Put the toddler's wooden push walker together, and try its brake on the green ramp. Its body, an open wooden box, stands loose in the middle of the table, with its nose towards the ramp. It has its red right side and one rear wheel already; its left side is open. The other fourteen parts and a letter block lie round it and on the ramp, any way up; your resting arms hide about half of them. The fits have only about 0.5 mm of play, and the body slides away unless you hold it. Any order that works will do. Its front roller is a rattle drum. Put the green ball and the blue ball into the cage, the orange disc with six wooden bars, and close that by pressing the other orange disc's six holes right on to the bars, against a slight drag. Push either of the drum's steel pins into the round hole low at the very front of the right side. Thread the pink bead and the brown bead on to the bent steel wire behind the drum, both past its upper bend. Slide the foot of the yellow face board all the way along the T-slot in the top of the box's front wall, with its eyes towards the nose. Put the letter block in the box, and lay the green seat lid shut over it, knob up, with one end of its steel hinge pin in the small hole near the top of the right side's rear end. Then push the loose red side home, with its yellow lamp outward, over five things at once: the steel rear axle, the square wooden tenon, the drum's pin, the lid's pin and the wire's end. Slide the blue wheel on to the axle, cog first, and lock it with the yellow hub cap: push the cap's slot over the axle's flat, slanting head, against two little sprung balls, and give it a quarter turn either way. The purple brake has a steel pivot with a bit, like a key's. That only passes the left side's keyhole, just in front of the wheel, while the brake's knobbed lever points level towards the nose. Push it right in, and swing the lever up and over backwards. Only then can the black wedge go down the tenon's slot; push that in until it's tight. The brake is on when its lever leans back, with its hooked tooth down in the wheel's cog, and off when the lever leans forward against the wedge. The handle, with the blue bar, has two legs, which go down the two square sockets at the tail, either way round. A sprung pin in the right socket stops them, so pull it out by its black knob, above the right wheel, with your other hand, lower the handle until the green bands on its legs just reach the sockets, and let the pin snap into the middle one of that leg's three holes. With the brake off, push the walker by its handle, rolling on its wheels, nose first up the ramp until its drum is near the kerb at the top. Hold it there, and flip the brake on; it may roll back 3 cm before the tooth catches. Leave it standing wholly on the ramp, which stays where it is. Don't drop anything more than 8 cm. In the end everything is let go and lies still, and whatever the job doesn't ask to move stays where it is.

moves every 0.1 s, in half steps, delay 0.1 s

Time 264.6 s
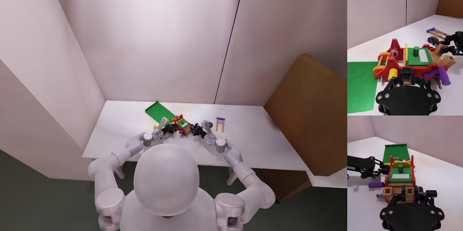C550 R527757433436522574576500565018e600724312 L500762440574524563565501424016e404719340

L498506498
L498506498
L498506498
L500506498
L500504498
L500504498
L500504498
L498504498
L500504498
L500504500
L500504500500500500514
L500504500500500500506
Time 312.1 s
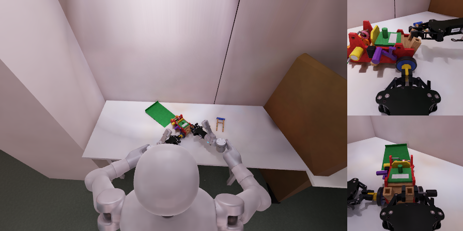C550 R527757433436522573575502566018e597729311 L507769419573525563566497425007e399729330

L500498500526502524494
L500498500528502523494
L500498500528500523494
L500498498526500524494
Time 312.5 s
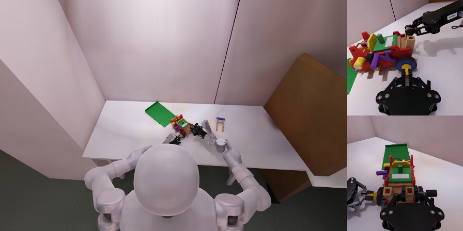C550 R527757433436522573575502566018e597729311 L507769419569525568564524427007e399727331

L500498498526500524494
L502498500528500523494e506504501
L502498500528500523494e506504501
L502498498526500524494
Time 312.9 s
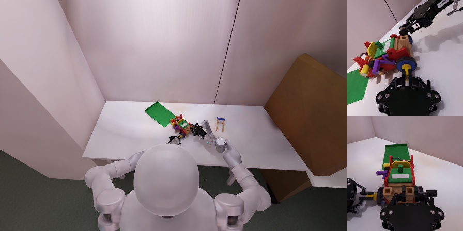C550 R527757433436522573575502566018e597729311 L507769419565522573557549434007e400727332

L500498498526500524494
L500498498522500518494
L502498498517500514494
L502498500511500509494
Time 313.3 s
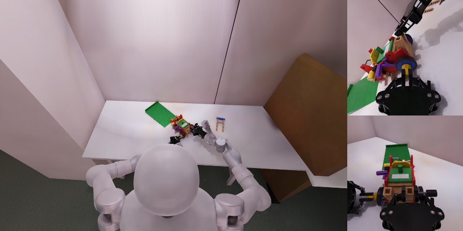C550 R527757433435522573575502566018e597729311 L507769419562519576548568444006e401727333

hold
hold
hold
L500498500500500500514
L500498500500500500508
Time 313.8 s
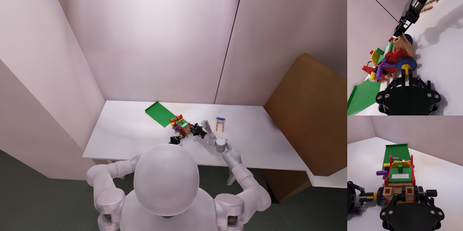C550 R527757433435522573575502566018e597729311 L507769419561518577546571446007e401726334

L500498500500500500505
R504500502
R504500502
R504500502
R504500502
R504500502
L484496481
R502500502 L468492461
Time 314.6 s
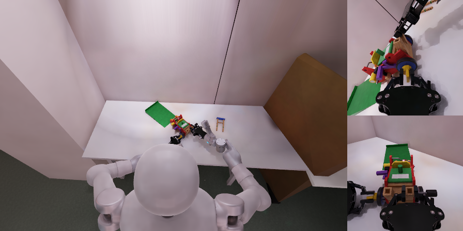C550 R527757433435522573575502566018e597729311 L507768418561518577546571447014e400726333

R502500502500502498514 L463490467487502495500
R500500502500502498513 L470490479477504488500
R516496480500500498510 L474476497474506484500
R534496460 L476474502472506485500
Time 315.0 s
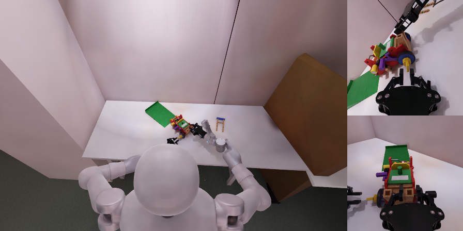C550 R527755433436521574575501566029e598728310 L501766412564524573548561437014e393723330

R551504471496510498509 L473468509470504483505
R555512489492520497509 L477468506470506483505
R559520502490528497513 L475468509472506483505
R563520512490532497508 L475470507472506483500
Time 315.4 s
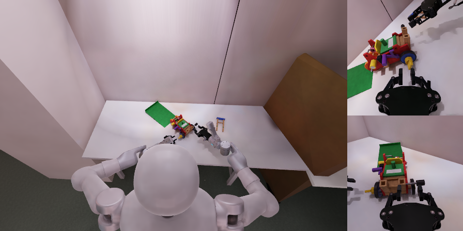C550 R538755429444524579582502558039e603726304 L497761412571531563551538423018e387718328

R564524516487532495512 L473472509470504485500
R566524518487534495509 L471472511470504485500
R539516510492520497505 L479480510485502491500
R537516508492518499509 L477484510485502491500
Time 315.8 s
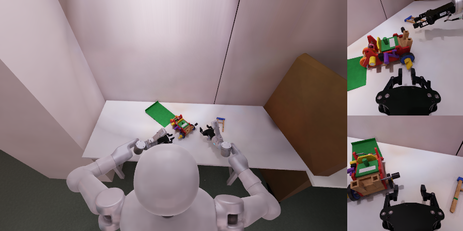C550 R552759433465532588593504536053e604727301 L493755413578534553551515415019e383714327

R556518517492528497508 L480482504475504486500
R541516512494520497505 L477482512483500492500
R539518510492520499508 L479482510483502492505
R558522516490528497508 L478480504473506487505
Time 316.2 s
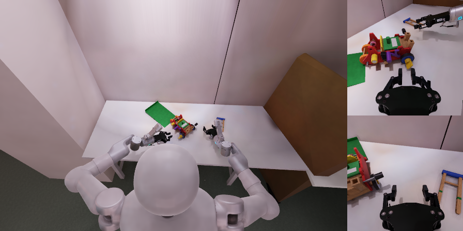C550 R561761436478536591597504522061e603727302 L490753412582536545549499413020e382712326

R539514512494520497505 L479482510483502492500
R539512512494520497500e481518508 L479482510483500492500
R556518517490530497500e475522514 L478478504473504487500
R539516510492522499500 L479482510483502492500
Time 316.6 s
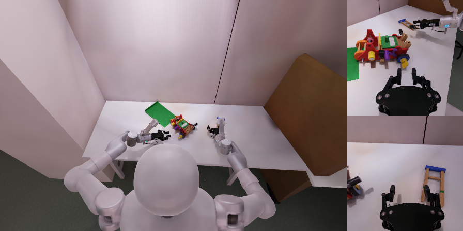C550 R572763439495541591600503504067e600730303 L487749412586536536544480413024e382711327

R535514511494520499500 L481482510483502492500e504504504
R554516517490528497500 L480478504472506485500e507504505
R548516517490528497500 L475474509468504483505
R536510515494522499500 L475476509468504485505
